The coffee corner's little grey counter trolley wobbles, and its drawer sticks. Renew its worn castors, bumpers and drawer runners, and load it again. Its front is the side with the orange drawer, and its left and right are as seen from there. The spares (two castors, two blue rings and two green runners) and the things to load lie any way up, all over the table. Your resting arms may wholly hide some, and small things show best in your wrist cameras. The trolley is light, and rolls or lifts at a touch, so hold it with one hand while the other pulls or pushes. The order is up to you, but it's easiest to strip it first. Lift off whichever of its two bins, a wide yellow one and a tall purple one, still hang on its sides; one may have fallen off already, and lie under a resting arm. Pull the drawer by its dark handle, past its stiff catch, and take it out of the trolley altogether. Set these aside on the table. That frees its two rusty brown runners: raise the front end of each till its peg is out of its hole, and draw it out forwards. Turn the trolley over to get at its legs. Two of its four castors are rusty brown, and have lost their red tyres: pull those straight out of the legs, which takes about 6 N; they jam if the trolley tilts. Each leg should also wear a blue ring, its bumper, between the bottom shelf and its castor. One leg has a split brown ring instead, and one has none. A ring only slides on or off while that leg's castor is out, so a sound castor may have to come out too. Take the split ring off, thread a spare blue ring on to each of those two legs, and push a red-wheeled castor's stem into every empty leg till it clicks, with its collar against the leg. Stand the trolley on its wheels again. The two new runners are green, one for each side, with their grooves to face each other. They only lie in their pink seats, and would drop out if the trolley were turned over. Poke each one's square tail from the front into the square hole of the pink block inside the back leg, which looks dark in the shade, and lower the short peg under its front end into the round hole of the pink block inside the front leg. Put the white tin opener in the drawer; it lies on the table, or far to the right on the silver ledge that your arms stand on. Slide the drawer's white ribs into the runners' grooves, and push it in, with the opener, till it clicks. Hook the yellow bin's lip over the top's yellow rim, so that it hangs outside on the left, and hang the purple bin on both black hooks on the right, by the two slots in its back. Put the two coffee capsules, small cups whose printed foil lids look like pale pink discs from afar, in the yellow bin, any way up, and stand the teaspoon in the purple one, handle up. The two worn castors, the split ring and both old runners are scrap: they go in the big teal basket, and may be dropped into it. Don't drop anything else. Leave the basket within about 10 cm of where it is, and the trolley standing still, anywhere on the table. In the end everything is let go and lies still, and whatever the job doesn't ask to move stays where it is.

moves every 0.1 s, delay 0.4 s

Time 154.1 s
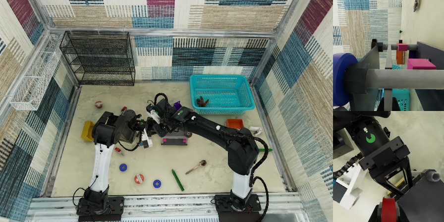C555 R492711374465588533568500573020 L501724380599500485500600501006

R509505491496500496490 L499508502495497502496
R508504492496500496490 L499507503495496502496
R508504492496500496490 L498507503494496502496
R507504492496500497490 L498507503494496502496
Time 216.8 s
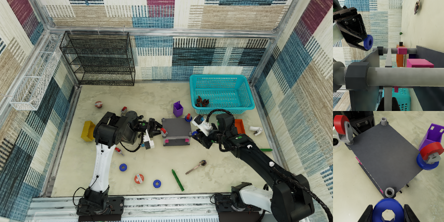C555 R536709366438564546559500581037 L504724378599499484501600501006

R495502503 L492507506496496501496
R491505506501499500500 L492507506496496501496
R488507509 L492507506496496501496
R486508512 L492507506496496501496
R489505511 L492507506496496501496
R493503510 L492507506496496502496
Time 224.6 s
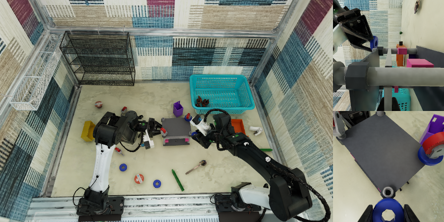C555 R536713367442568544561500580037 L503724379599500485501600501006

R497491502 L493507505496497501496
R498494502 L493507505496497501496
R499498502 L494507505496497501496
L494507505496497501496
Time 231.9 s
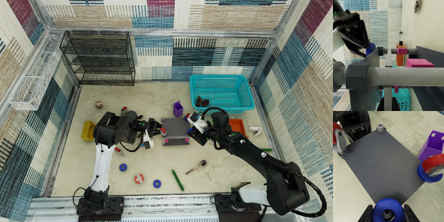C555 R532712371437563546559500580037 L503724379599499485501600501006

R505488492501497501500 L494507504496497502496
R501487493502496502500 L494506504497497501496
R499486495503496502500 L494506504497497501496
R498487495503496502500 L494506504497497501496
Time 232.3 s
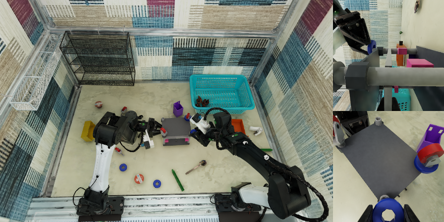C555 R535712370440565546561500580037 L503724379599499485501600501006

R497486495503496503500 L494507504496497501496
R497486496503496503500 L494507504496497501496
R497487497503496503500 L494507504496497501496
R498491498502497502500 L494507504496497501496
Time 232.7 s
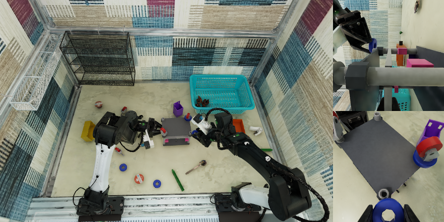C555 R536713369440566546561500580037 L503724379599499485501600501006

R498494499 L494507504496497501496
R499496501 L494507504496497501496
R499496502 L494507504496497502496
R499496502 L494507504496497502496
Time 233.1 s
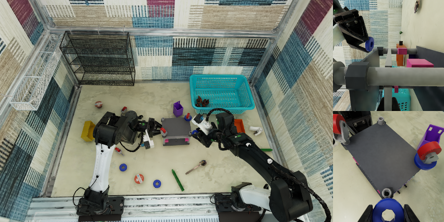C555 R536710368438564545558499581037 L503724379599499485501600501006

R500496502 L494506504497497501496
R500497503 L494506504497497501496
R500497502 L494506504497497501496
R500498502 L494507504496497501496
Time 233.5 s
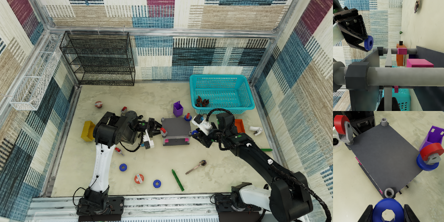C555 R536710367437563544557500582037 L503724379599499485501600501006

L494507504496497501496
L494507504496497501496
L494507504496497501496
L494507504496497501496
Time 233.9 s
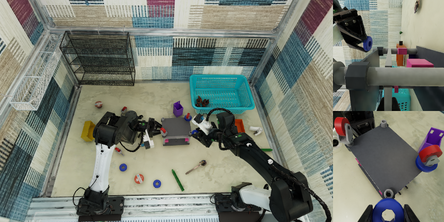C555 R535709368437563545557499582037 L503724379599499485501600501006

R495502503 L494507504496497501496
R491505505501500501500 L494506504496497501496
R488508508 L494507504496497502496
R486510509501500502500 L494507504496497502496
R489510507 L494506504497497501496
R493510505 L494506504497497501496
R496511503 L494506504497497501496
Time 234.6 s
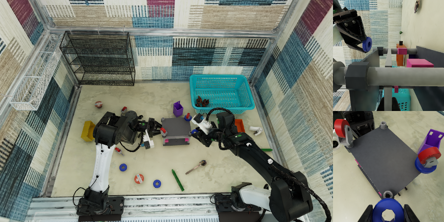C555 R534709369436562545557499582037 L503724379599499485501600501006

R498512501 L494507504496497501496
R499514499 L494507504496497501496
R498515499497501499500 L494506504496497501496
R496516500497501498500 L494507504496497501496
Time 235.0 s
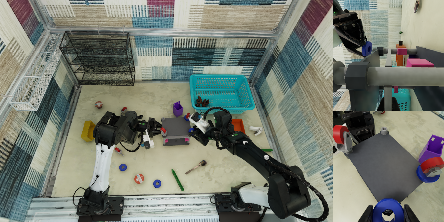C555 R532709371434560546556498583037 L503724379599499485501600501006

R495516500497501498500 L494507504496497501496
R494514501497501498500 L494507504496497501496
R497514502498502499500 L494507504496497501496
R500515503499503499500 L494507504496497501496
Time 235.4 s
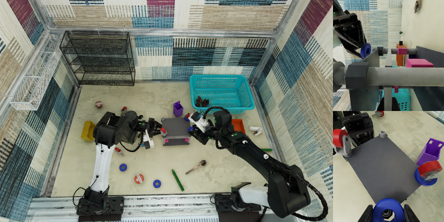C555 R531709372434559546556498583037 L503724379599499485501600501006

R500513502499503499500 L494507504496497501496
R501514501499503499500 L494507504496497502496
R501516499498502498500 L494507504496497502496
R502517498497502498500 L494506504497497501496
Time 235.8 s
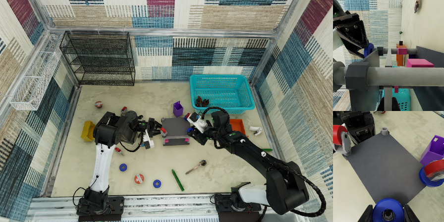C555 R530711372434560545556499583037 L503724379599499485501600501006

R502517497497502498500 L494506504497497501496
R502516497497502498500 L494506504497497501496
R501514497497502498500 L494507504496497501496
R501513497497501498500 L494507504496497501496
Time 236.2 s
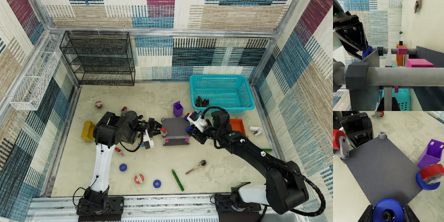C555 R530710373434559547556498583037 L503724379599499485501600501006

R502513497496501498500 L494507504496497501496
R502513496496501497500 L494507504496497501496
R502513496496501497500 L494507504496497501496
R502513496496501497500 L494507504496497501496
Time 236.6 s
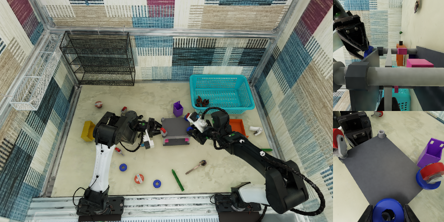C555 R530711373434558548557497582037 L503724379599499485501600501006

R503513496496500497500 L494507504496497502496
R503513495496500497500 L494506504496497501496
R503513495496500497500 L494506504497497501496
R503513495496500497500 L494506504497497501496
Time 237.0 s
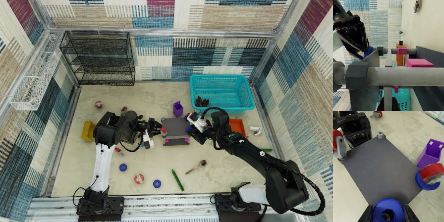C555 R530711373434558548558497582037 L503724379599499485501600501006

R503512494496500497500 L494507504496497501496
R504512493495500497500 L494507504496497501496
R505511492495500497500 L494507504496497502496
R506511491495499497500 L494507504496497502496
R505511491495499497500 L494506504497497501496
R505511491495499497500 L494506504497497501496
R504512491495499497500 L494506504497497501496
R502512491495499497500 L494506504496497501496
R501513492495499497500 L494507504496497501496
R500514492495499497500 L494507504496497501496
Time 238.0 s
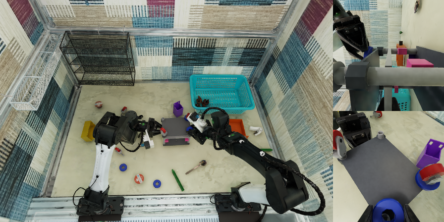C555 R530711373434558549558497582037 L503724379599499485501600501006

R500514492495499497500 L494507504496497501496
R500514492495499497500 L494507504496497501496
R501514492495499497500 L494507504496497501496
R501514492495499497500 L494507504496497501496
R501514492495499497500 L494507504496497501496
R501514492495499497500 L494507504496497501496
R501514492495499497500 L494507504496497502496
R501514492495498497500 L494507504496497502496
R501514492495498497500 L494506504497497501496
R501514492495498497500 L494506504497497501496
R501514492495499497500 L494506504497497501496
R501514492495499497500 L494506504496497501496
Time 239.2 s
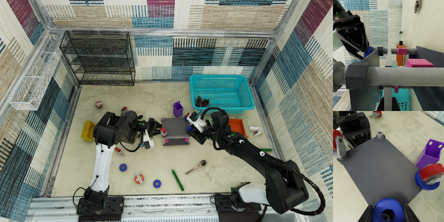C555 R530711373435558549558497581037 L503724379599499485501600501006

R501514492495498497500 L494507504496497501496
R501509494495499498500 L494507504496497501496
R502505495496499498500 L494507504496497501496
R502500497497500498500 L494507504496497501496
R502495498498500499500 L494507504496497501496
R502491499499500499500 L494507504496497501496
R502486501500500500500 L494507504496497501496
R501486501 L494507504496497501496
R501486501 L494507504496497501496
R501486502 L494507504496497502496
R500486502 L494507504496497502496
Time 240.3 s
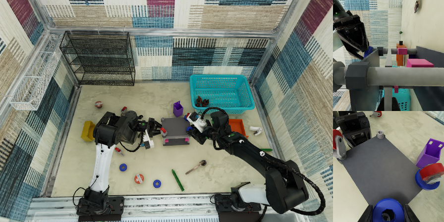C555 R530711373435559548558497581037 L503724379599499485501600501006

R500486502 L494506504497497501496
R500486502 L494506504497497501496
R500486502 L494506504497497501496
R500486503503500501500 L494507504496497501496
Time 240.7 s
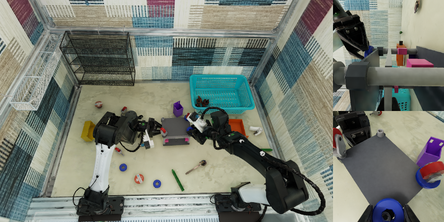C555 R530711373435559548558498581037 L503724379599499485501600501006

R499488502503500501500 L494507504496497501496
R499492502503500501500 L494507504496497501496
R499496501 L494507504496497501496
L494507504496497501496
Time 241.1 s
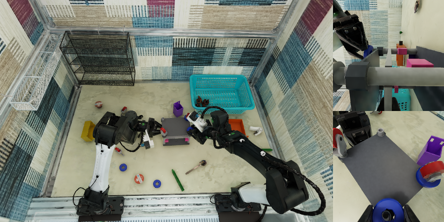C555 R530710373436560547558498581037 L503724379599499485501600501006

L494507504496497501496
L494507504496497502496
R503501498 L494507504496497502496
R506502495 L494506504497497501496
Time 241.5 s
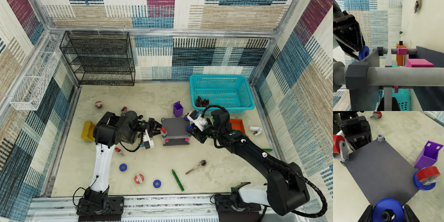C555 R530708373435559548558497581037 L503724379599499485501600501006

R507505492 L494506504497497501496
R508509489 L494506504497497501496
R507513490 L494507504496497501496
R503514493 L494507504496497501496
R498514495498498500500 L494507504496497501496
R496515497 L494507504496497501496
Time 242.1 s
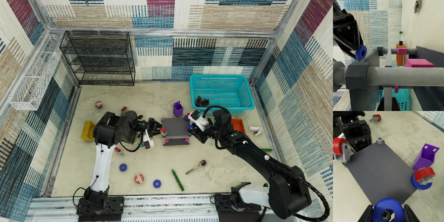C555 R531706372435557550559496581037 L503724379599499485501600501006

R495515498 L494507504496497501496
R496516498498498499500 L494507504496497501496
R497516497497498499500 L494507504496497501496
R498516496497498499500 L494507504496497501496
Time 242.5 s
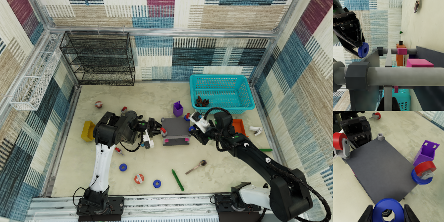C555 R532707371435557551559495581037 L503724379599499485501600501006

R498515495497498499500 L494507504496497502496
R498515495496498499500 L494507504496497502496
R498515495496498499500 L494506504497497501496
R498513495497498499500 L494506504497497501496
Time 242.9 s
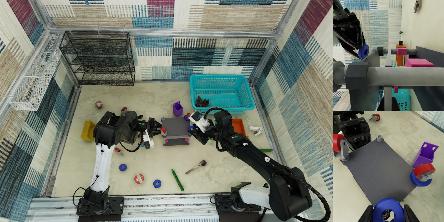C555 R532707372435556551559495580037 L503724379599499485501600501006

R498508496 L494506504497497501496
R497502497 L494507504496497501496
R497499499 L494507504496497501496
R498499499 L494507504496497501496
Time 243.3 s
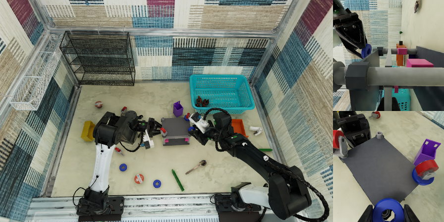C555 R532711372436558550559496581037 L503724379599499485501600501006

L494507504496497501496
L494507504496497501496
L494507504496497501496
L494507504496497501496
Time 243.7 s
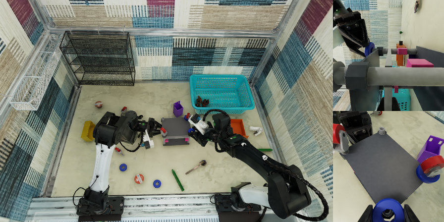C555 R531711371435558549558496581037 L503724379599499485501600501006

R501501501 L494507504496497501496
R501502501 L494507504496497502496
R502504501 L494507504496497502496
R502504502 L494506504497497501496
R503503502 L494506504497497501496
R502501502 L494506504497497501496
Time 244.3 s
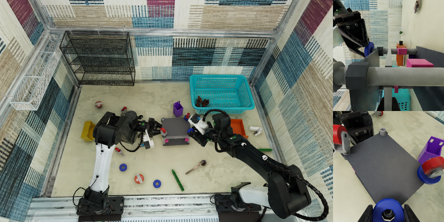C555 R531711371435558548557497582037 L503724379599499485501600501006

R502500501 L494507504496497501496
R502500501 L494507504496497501496
R502500501 L494507504496497501496
R502500501 L494507504496497501496
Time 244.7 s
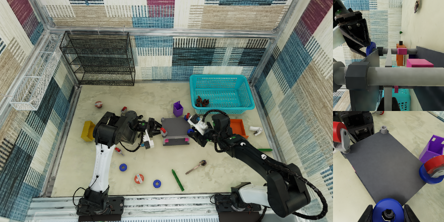C555 R531712371434558548557497582037 L503724379599499485501600501006

R502500501 L494507504496497501496
R502500501 L494507504496497501496
L494507504496497501496
L494507504496497501496
L494507504496497502496
L494506504496497502496
L494506504497497501496
L494506504497497501496
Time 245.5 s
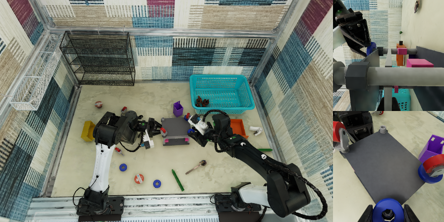C555 R531712371434558548557497582037 L503724379599499485501600501006

L494506504497497501496
R498500500 L494507504496497501496
R496500500 L494507504496497501496
R496500501 L494507504496497501496
R496500502 L494507504496497501496
R496502502498501498500 L494507504496497501496
R496503501497501496500 L494507504496497501496
R497504501496501495500 L494507504496497501496
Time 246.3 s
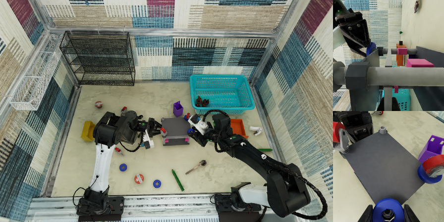C555 R531712371434558549557496582037 L503724379599499485501600501006

R498504502495501494500 L494507504496497501496
R499503501496501494500 L494507504496497501496
R499501501497501495500 L494507504496497501496
R499500500498501496500 L494507504496497501496
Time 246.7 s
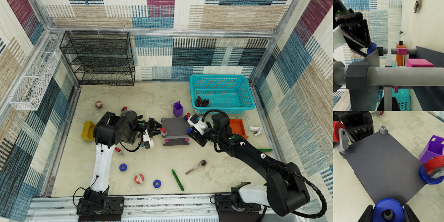C555 R530713371435559548557496582037 L503724379599499485501600501006

R500500500498501497500 L494507504496497502496
R500500500499501497500 L494507504496497502496
R500500500 L494506504497497501496
L494506504497497501496
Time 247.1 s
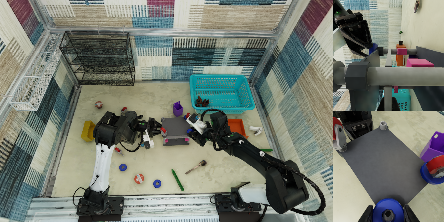C555 R530714372436562546557497582037 L503724379599499485501600501006

L494506504497497501496
L494507504496497501496
L494507504496497501496
L494507504496497501496
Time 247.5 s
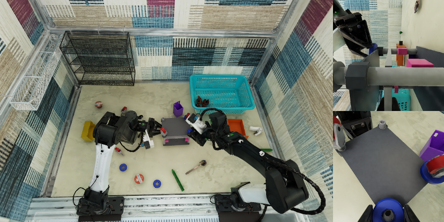C555 R530714372438563546558496582037 L503724379599499485501600501006

L494507504496497501496
L494507504496497501496
R500500500500500500514 L494507504496497501496
R500500500500500500512 L494507504496497501496
R500499501500500501508 L494507504496497501496
R499498501 L494507504496497501496
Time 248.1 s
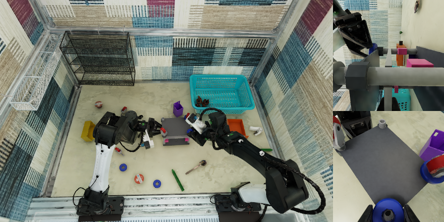C555 R530714372438564546558496582037 L503724379599499485501600501006

R499498502 L494507504496497502496
R499498502 L494507504496497502496
R507491497 L494506504497497501496
R514485492 L494506504497497501496
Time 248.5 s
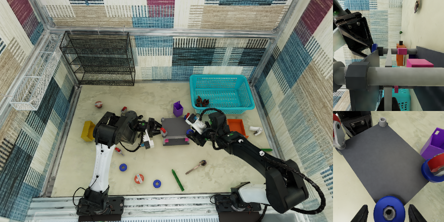C555 R530714371439564546558497582049 L503724379599499485501600501006

R507472488499500498494 L494506504497497501496
R497461485497499496494 L494507504496497501496
R474458488492500490494 L494507504496497501496
R460464489487501485500 L494507504496497501496
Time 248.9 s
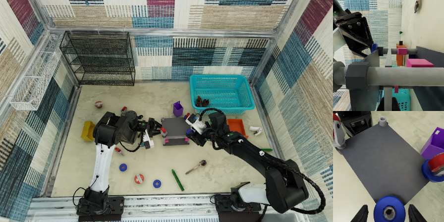C555 R532714371439565546558497581049 L503724379599499485501600501006

R459486490482505482500 L494507504496497501496
R468508492480508479500 L494507504496497501496
R481520491481510479500 L494507504496497501496
R495518492486509484500 L494507504496497501496
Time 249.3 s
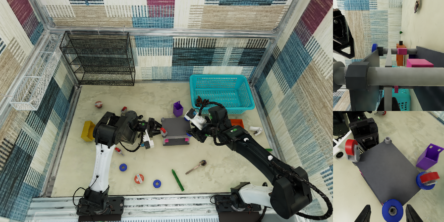C555 R522696369439567543553494584041 L503724379599499485501600501006

R498516494490508487500 L494507504496497502496
R499515495492507489500 L494507504496497502496
R492515496493505491500 L494506504497497501496
R492515496494504492500 L494506504497497501496
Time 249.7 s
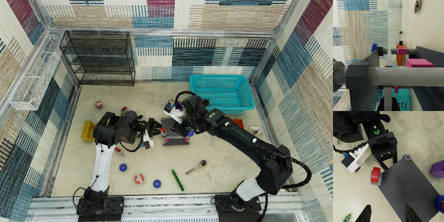C555 R508696368452582533554498584041 L503724379599499485501600501006

R495512496495504493500 L494506504497497501496
R497508498496504494500 L494507504496497501496
R497507498496504495500 L494507504496497501496
R498508498496503495500 L494507504496497501496
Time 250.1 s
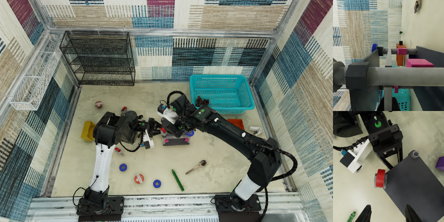C555 R505700367460587529556498583041 L503724379599499485501600501006

R498509497496503495500 L494507504496497501496
R498509497496502495500 L494507504496497501496
R500507497497502496500 L494507504496497501496
R502504497498502496500 L494507504496497501496
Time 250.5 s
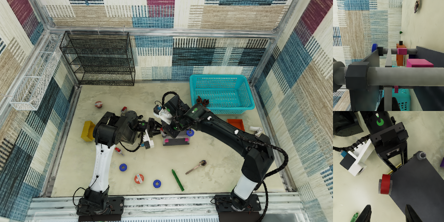C555 R502702367464589527557498582041 L503724379599499485501600501006

R504503497498502497500 L494507504496497501496
R504503497499502497500 L494507504496497501496
R504504498499502497500 L494507504496497502496
R504504498498502497500 L494507504496497502496
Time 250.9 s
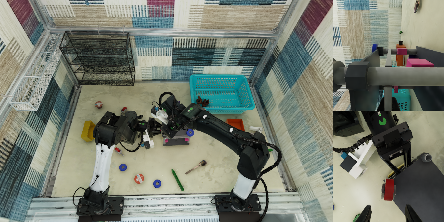C555 R501703367466590526557498582041 L503724379599499485501600501006

R504504498498502498500 L494506504497497501496
R503503498 L494506504497497501496
R502501499 L494506504497497501496
L494507504496497501496
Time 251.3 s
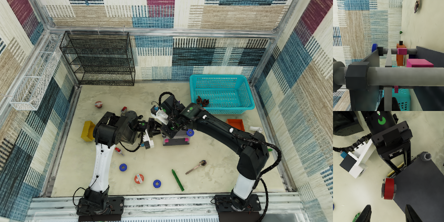C555 R501703367467591526558498581041 L503724379599499485501600501006

L494507504496497501496
L494507504496497501496
L494507504496497501496
R497507502500503500500 L494507504496497501496
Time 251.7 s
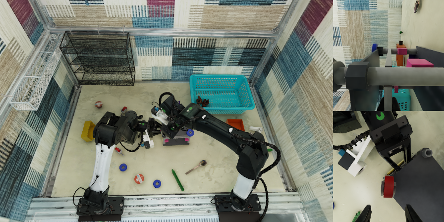C555 R502704367469592525559498581041 L503724379599499485501600501006

R495513503500506500500 L494507504496497501496
R493517504500507500500 L494507504496497501496
R492519505500507500500 L494507504496497502496
R494517505500506501500 L494507504496497502496
R495514506500505501500 L494506504497497501496
R495513505501503501500 L494506504497497501496
